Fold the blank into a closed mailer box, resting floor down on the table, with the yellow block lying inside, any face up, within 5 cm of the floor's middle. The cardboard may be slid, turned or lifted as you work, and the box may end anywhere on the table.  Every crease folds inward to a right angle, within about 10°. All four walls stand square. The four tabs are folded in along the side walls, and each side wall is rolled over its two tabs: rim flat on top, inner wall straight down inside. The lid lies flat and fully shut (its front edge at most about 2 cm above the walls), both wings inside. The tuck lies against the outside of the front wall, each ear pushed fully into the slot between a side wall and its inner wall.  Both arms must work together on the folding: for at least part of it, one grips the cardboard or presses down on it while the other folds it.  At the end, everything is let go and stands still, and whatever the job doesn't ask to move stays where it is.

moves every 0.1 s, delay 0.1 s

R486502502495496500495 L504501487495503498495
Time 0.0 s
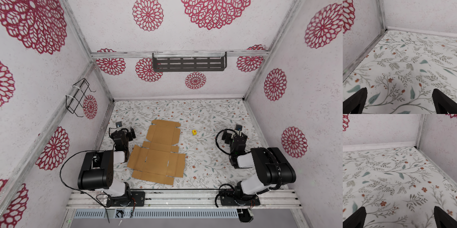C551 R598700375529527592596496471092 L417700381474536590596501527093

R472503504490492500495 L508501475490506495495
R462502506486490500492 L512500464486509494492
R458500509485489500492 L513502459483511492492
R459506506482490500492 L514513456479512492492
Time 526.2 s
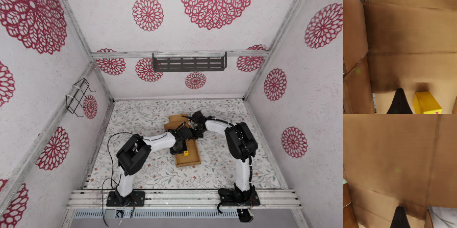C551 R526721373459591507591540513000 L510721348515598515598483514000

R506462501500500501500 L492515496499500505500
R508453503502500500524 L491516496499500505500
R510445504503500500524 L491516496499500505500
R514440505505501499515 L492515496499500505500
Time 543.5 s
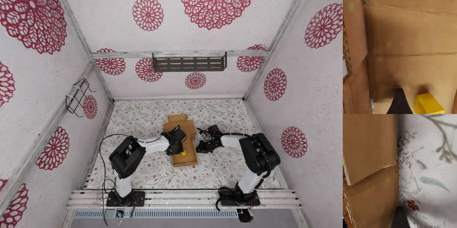C551 R535721350436576504576564509000 L507722349523595522596474510000

R495498497 L495516497496500503500
R495498497 L495516497496500503500
R495498497 L495516497497500503500
R495498497 L495516497497500503500
R495497497 L495516497497500503500
R493497497 L494516497496500503500
R491497497 L493516497497500503500
R489497497 L491516496497500503500
R488497496 L490516496497500503500
R486497496 L489516496496500503500
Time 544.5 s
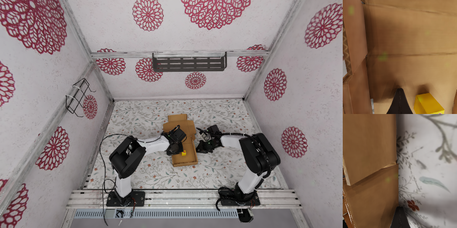C551 R535721350436577504577563508000 L507722349523595522596475510000

R485496496 L488516495496500503500
R485497495501498502500 L487516494496500503500
R485496496500498502500 L487516493496500503500
R485496495500498502500 L486516492496501503500
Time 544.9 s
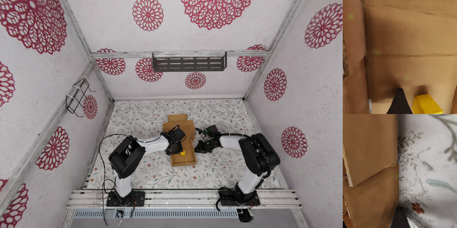C551 R533721350437577505578563508000 L506722350523595522596475511000

R485496495500498503500 L486517492496501503500
R485496495500497503500 L486517491495501503500
R485496495500497503500 L485517491495500503500
R487496496500497503500 L486517490495500503500
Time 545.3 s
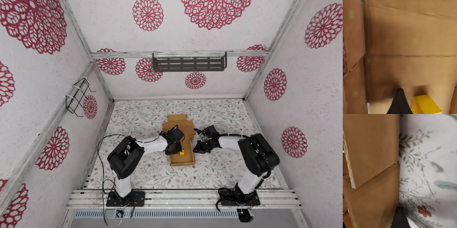C551 R531721349437578505578562508000 L504722351523594523596474510000

R488496496500497503500 L487517490495500503500
R490496496499498503500 L488517490494501504500
R490496496499498503500 L489517490494501504500
R490496497499498503500 L489517489494501504500
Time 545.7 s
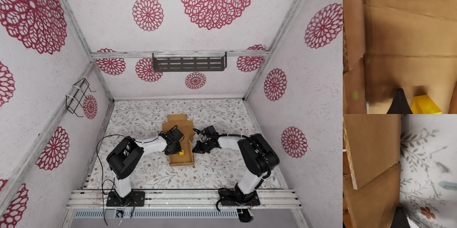C551 R531721349438578505578562509000 L504722351524594524596473510000

R490496497500497503500 L489517490494501504500
R490496496500497503500 L489517490494501504500
R490496497500497503500 L489517489494501504500
R490496497500497503500 L489517490494500504500
R490496497500497503500 L489517489494500504500
R490496497500497503500 L489517489494500504500
R490496497500497503500 L489517489494500504500
R490496497500497503500 L489517490494500504500
R500500500500500500500 L500500500500500500500
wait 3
R504496499
R508492499
R513488499
R517484499
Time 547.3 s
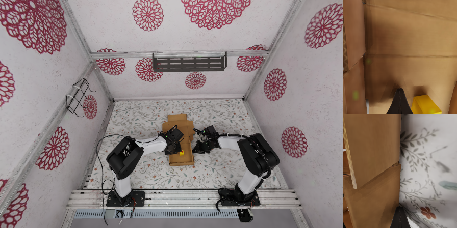C551 R531721349438578505578562509000 L504722351524594524596473510000

R518473500501500500530
R519464503502501499530
R518457504502501499518
R517454506
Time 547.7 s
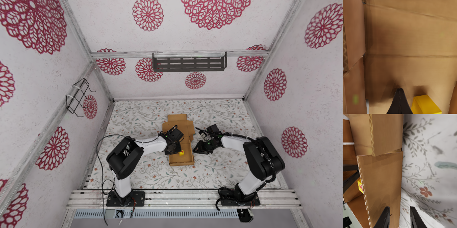C551 R534715347437577503577563509029 L504722351524594524596473510000

R518456504
R519458500
R516470499
R513481499
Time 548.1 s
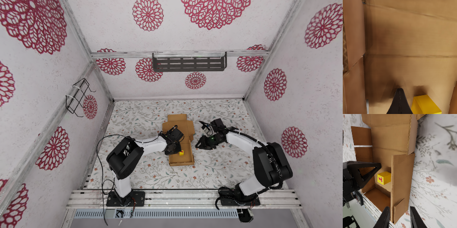C551 R536703348436577504577563510029 L504722351524594524596473510000

R511490499
R510492501
R509491504
R508491506
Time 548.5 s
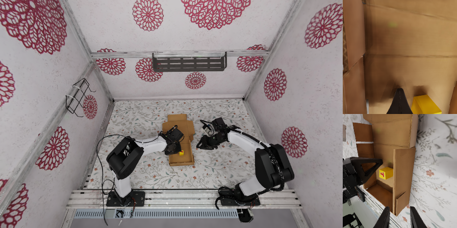C551 R537702347437578502577563509029 L504722351524594524596473510000

R508491506503502500500
R508491507503502500500
R508491507503502500500
R508491507503502499500
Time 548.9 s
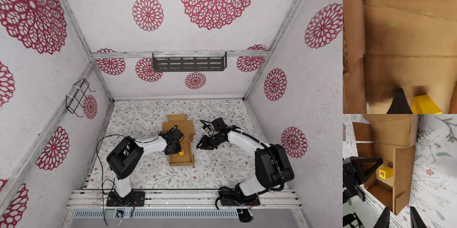C551 R537702346437577502577563509029 L504722351524594524596473510000

R507491507503502499500
R507491507503502499500
R507491507503502499500
R506492508502502497500
R503495510501502491500
R498499514500502483500
R494506516498503473500
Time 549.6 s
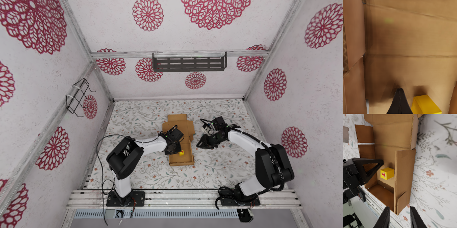C551 R537700348438579503579561510029 L504722351524594524596473510000

R491513515497505466500
R494515514499507461500
R498513513502509459500
R501509513506509460500
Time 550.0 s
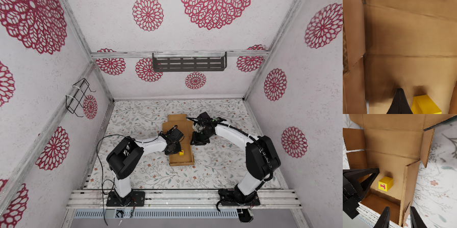C551 R528702352461592501592538512029 L504722351524594524596473510000

R506506512508509465500
R513504510507508473500
R519503508505508481500
R520502507503507487500
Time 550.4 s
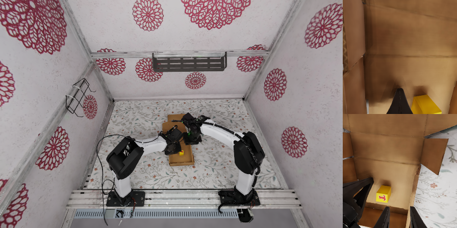C551 R523703353486599507598513513029 L504722351524594524596473510000

R517501507502506490500
R513500507502505493500
R511500507502504494500
R511500507502503494500
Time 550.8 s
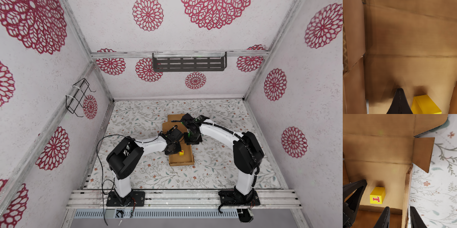C551 R525703354492599508599508510029 L504722351524594524596473510000

R511500507502503494500
R511500507502503495500
R510500507502503495500
R510500507502503495500
R510500506502503495500
R510500506502503495500
R510500506502503495500
R510500506502503495500
R510500506502503495500
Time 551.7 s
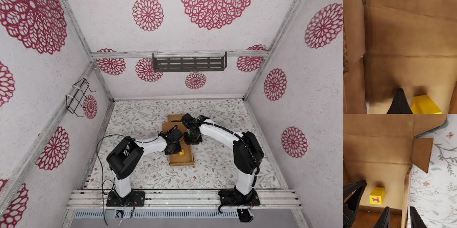C551 R525703354492599508599507510029 L504722351524594524596473510000

R509500505501503495500
R506500505501502497500
R504500504
R504501502
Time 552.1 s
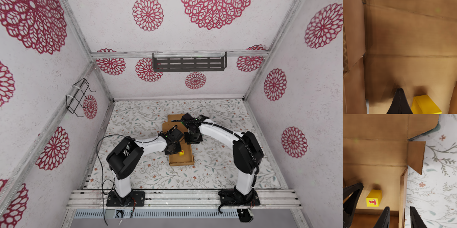C551 R526703355495599510600504508029 L504722351524594524596473510000

R503501502
R503501502
R503501502
R503501502
R503501502
R503501502
R502501501
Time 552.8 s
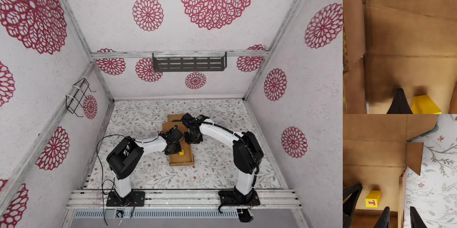C551 R527703355496599510600503508029 L504722351524594524596473510000

hold
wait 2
R500505498498500498495 L499502500
R500509496497500496495 L500503500
R499512495496500495494 L499504500
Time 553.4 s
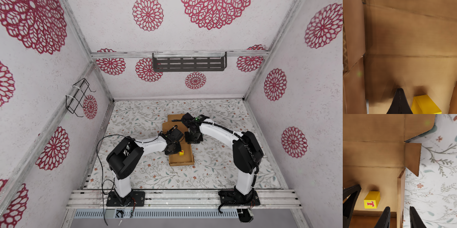C551 R527704355497599510600502507026 L504722351524594524596473510000

R499511494496499496500 L499504500
R498508494497499497500 L499505500
R498505495 L499505500
R497504496 L500505500
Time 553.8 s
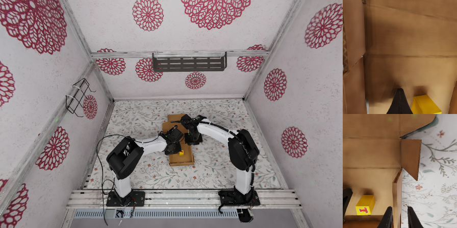C551 R528708355501600505600498506022 L504722351524594524596473510000

R497504496499499499500 L500505500
R497506496 L499505500
R496507495 L499505500
R496507495498499500500 L500505500
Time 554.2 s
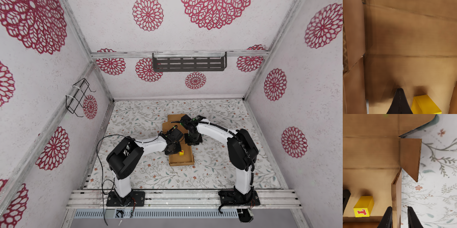C551 R528709355502600505600498506022 L504722351524594524596473510000

R496506495 L499505500
R497505495 L499505500
R497504496 L500505500
R496503496 L499505500
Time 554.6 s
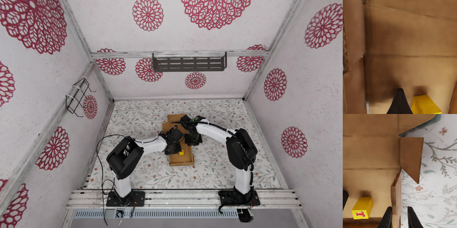C551 R528710354503600504600497506022 L504722351524594524596473510000

R496503496 L499505500
R496503496 L499505500
R496503496 L500505500
R496503496 L500505500
R497503496 L499505500
R497502496 L499505500
R498502496 L500505500
R499502497 L499505500
R499502497 L499505500
R500502497 L499505500
R500502497 L499505500
R500502497 L500505500
R500502497 L499505499
R500502497 L500505500
R500502497 L499505500
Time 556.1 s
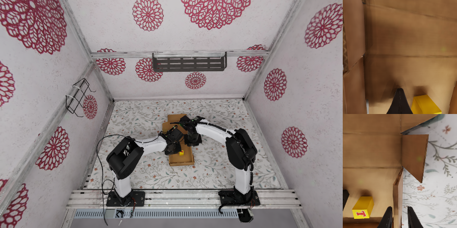C551 R528710354503600503600497507022 L504722351524594524596473510000

R499501498 L499505500
L499505500
L500505500
L500505500
L499505500
R500498500500500500495 L499505500
R500498500500500500495 L500505500
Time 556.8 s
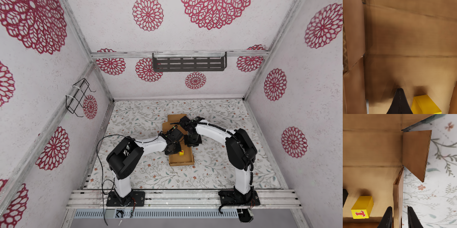C551 R528711353502600502600497507021 L504722351524594524596473510000

R501497500501500500494 L499505500
R500496501 L499505500
R501496501501500500494 L499505500
R502496501501500500495 L499505500
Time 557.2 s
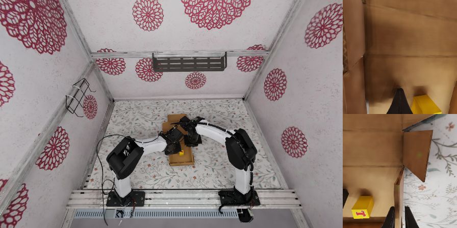C551 R528711353502600503600498507014 L504722351524594524596473510000

R503496501 L499505500
R504496502 L500505500
R504496502501500500495 L499505500
R504495502501500500495 L499505500
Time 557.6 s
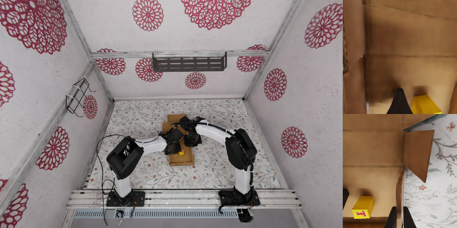C551 R527711353502600503600498507009 L504722351524594524596473510000

R503495501501500500495 L499505500
R502495501501500500495 L499505500
R502495501501499500495 L499505500
R503495501501499500507 L499505500
